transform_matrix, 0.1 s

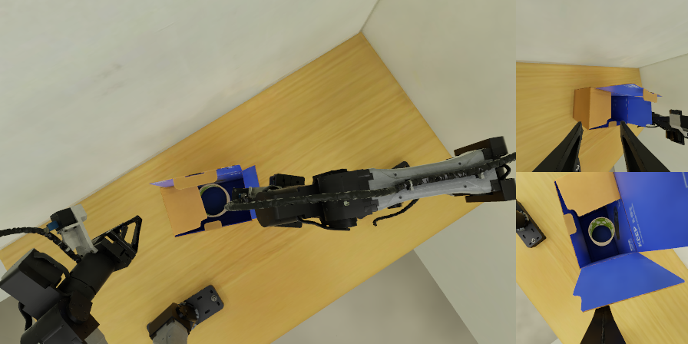R 136 -25 214, 25 34 -91, 81 -59 0, 0. L 241 238 267, 43 -61 -66, -16 -77 61, 51. Camera 128 7 949, 10 -6 -99, -53 -85 0
right matrix: 0.535 0.807 0.251 0.136 0.730 -0.591 0.343 -0.025 0.425 0.000 -0.905 0.214; gripper: 0.000
left matrix: 0.890 -0.156 0.429 0.241 0.160 -0.774 -0.613 0.238 0.428 0.614 -0.663 0.267; gripper: 0.051

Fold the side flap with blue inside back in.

right matrix: 0.522 0.812 0.262 0.150 0.728 -0.584 0.360 0.013 0.445 0.003 -0.895 0.223
left matrix: 0.890 -0.158 0.429 0.241 0.159 -0.773 -0.614 0.238 0.428 0.615 -0.663 0.267; gripper: 0.050
